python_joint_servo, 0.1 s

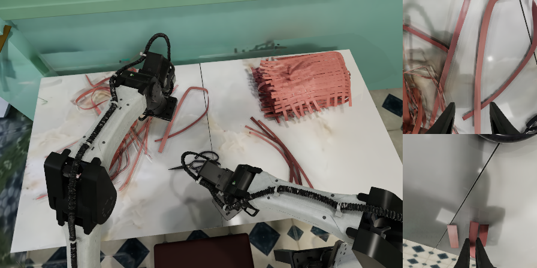R joints 53 104 64 -51 0 23, 186 -65 24, 0 -2 -100, 50 -86 1, 7. L joints -23 133 119 -60 1 0, 480 106 81, 26 -12 -96, -39 -92 1, 43. Camera 92 33 763, 40 -5 -92, -11 -99 0
right.servo_j([0.924, 1.814, 1.119, -0.892, 0.004, 0.394])
right.gripper.move(0.007)
left.servo_j([-0.399, 2.325, 2.083, -1.042, 0.012, 0.002])
left.gripper.move(0.043)

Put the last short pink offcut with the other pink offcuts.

right.servo_j([0.941, 1.813, 1.111, -0.876, -0.004, 0.422])
right.gripper.move(0.000)
left.servo_j([-0.418, 2.413, 2.164, -1.078, 0.005, 0.020])
left.gripper.move(0.042)
